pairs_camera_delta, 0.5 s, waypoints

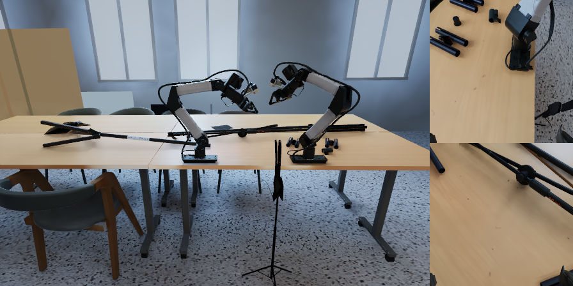R 360 -247 1502, -51 50 70, 68 -26 69, 92. L 213 -184 1385, 82 51 27, 10 34 -94, 92. Camera 594, -1 -94 -34

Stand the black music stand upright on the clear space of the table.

R: position x=-40 y=+23 z=-51 rotation rx=+2.8 ry=-14.8 rz=-0.6 | L: position x=+21 y=+71 z=-134 rotation rx=-0.2 ry=+22.0 rz=+0.7
